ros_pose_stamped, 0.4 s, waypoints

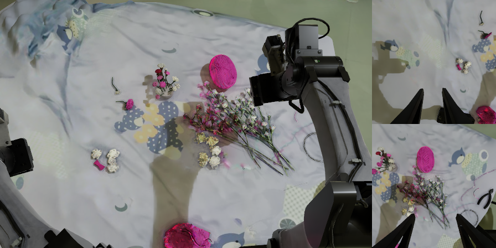R 377 -205 199, 42 8 -91, 12 -99 -4, 80. L 239 383 202, 34 9 -94, 25 -97 0, 36. Camera -27 33 886, 43 -3 -90, -8 -100 0
right_pose: {position: {x: 0.3771, y: -0.2045, z: 0.1986}, orientation: {x: -0.974, y: -0.057, z: -0.215, w: 0.031}}
right_gripper: {position: 0.0797}
left_pose: {position: {x: 0.2391, y: 0.3834, z: 0.2019}, orientation: {x: -0.976, y: -0.123, z: -0.178, w: 0.021}}
left_gripper: {position: 0.0364}

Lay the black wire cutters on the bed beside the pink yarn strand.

right_pose: {position: {x: 0.3790, y: -0.2119, z: 0.2158}, orientation: {x: -0.971, y: -0.040, z: -0.236, w: 0.012}}
right_gripper: {position: 0.0798}
left_pose: {position: {x: 0.2391, y: 0.3834, z: 0.2019}, orientation: {x: -0.976, y: -0.123, z: -0.179, w: 0.022}}
left_gripper: {position: 0.0368}
